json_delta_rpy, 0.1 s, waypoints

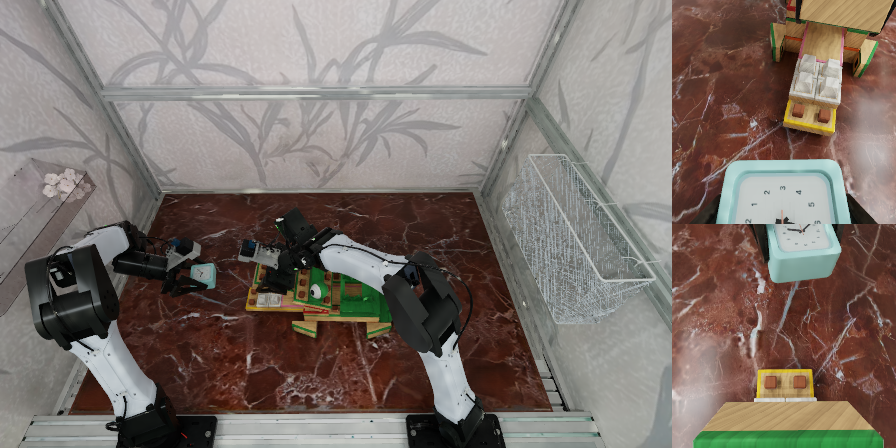R 318 126 137, 2 73 -68, 100 -3 0, 63. L 335 283 117, 12 -82 -56, -98 -18 6, 60. Camera -130 -57 876, 64 0 -77, 0 -100 -1

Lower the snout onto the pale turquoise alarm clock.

{"right": {"position": {"x": 3.9, "y": -18.4, "z": 47.4}, "rotation": {"roll": 14.1, "pitch": -0.6, "yaw": -0.6}, "grip": 0.65}, "left": {"position": {"x": 0.1, "y": -0.2, "z": 0.9}, "rotation": {"roll": -0.2, "pitch": 0.0, "yaw": -0.4}, "grip": 0.20}}
